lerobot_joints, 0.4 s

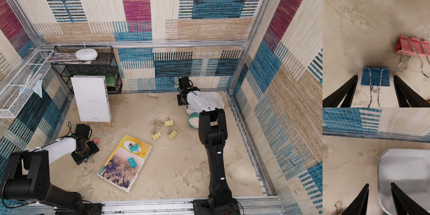R joints 11 134 115 -39 13 4, 578 -234 88, 54 -11 -83, 1 -99 14, 46. L joints -1 87 41 -31 -9 -40, 269 330 20, 19 17 -97, 64 -77 -1, 74. Camera -120 -75 884, 63 0 -77, -3 -100 -2
{"right_j1.pos": 10.6, "right_j2.pos": 133.6, "right_j3.pos": 115.3, "right_j4.pos": -39.1, "right_j5.pos": 12.5, "right_j6.pos": 4.0, "right_grip.pos": 52, "left_j1.pos": -0.6, "left_j2.pos": 87.4, "left_j3.pos": 40.8, "left_j4.pos": -31.5, "left_j5.pos": -9.3, "left_j6.pos": -40.1, "left_grip.pos": 84}

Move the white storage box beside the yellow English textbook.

{"right_j1.pos": 9.8, "right_j2.pos": 139.9, "right_j3.pos": 119.2, "right_j4.pos": -36.6, "right_j5.pos": 12.3, "right_j6.pos": 3.8, "right_grip.pos": 52, "left_j1.pos": -1.1, "left_j2.pos": 82.9, "left_j3.pos": 44.3, "left_j4.pos": -42.3, "left_j5.pos": -9.5, "left_j6.pos": -41.3, "left_grip.pos": 85}
